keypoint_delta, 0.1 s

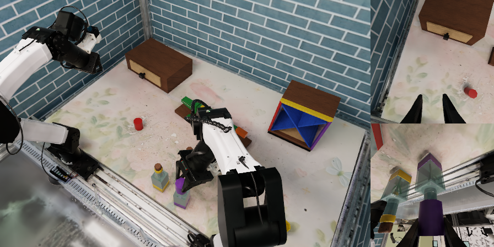R -11 680 320, -44 87 -22, 43 -1 -90, 33. L -317 591 719, 19 82 54, 94 1 -34, 30. Camera 817, 0 78 62, 100 0 0

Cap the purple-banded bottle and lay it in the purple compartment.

R502463496518504477503502510 L500500500504500498496500501
